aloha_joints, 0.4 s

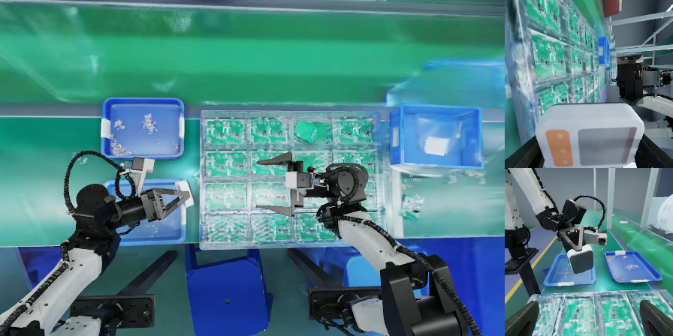R joints 13 108 41 65 -75 -1, 321 -67 172, 2 100 -2, 100 -2 -3, 94. L joints -8 94 27 38 61 -56, 301 118 118, 29 -93 -24, -6 -27 96, 77. Camera 295 -2 816, 10 -7 -99, -1 -100 7
[-0.139, 1.641, 0.473, 0.655, 1.066, -0.981, 0.82, 0.234, 1.890, 0.712, 1.129, -1.314, -0.017, 1.00]

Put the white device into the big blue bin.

[-0.273, 1.870, 0.672, 1.100, 1.219, -1.443, 0.39, 0.243, 1.896, 0.735, 1.130, -1.321, -0.014, 1.00]
